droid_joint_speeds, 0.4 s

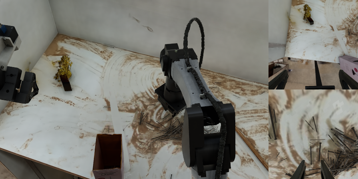R joints 18 144 128 -75 0 58, 458 -84 28, -2 0 -100, -64 -77 2, 28. L joints 13 77 97 -83 7 12, 278 272 311, 47 -1 -89, -2 -100 0, 93. Camera -40 -59 823, 57 11 -81, 19 -98 0

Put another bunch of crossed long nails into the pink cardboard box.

[-0.02, -0.02, -0.10, 0.09, 0.00, -0.02, 0.69, 0.00, 0.00, 0.00, 0.00, 0.00, 0.00, 0.00]
